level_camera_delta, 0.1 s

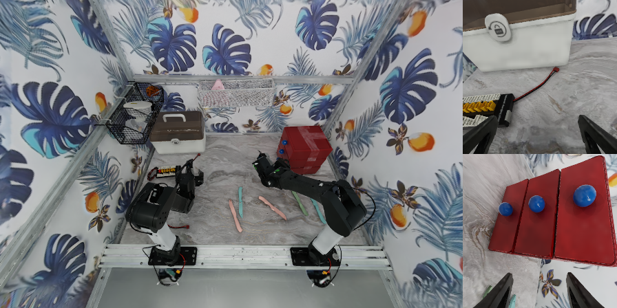R 264 712 508, 59 38 71, 40 -90 15, 58. L -222 785 519, -15 31 94, 98 15 11, 93. Camera 862, 0 77 63, 100 0 0

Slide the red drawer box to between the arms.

R494477534510502479499 L500500500
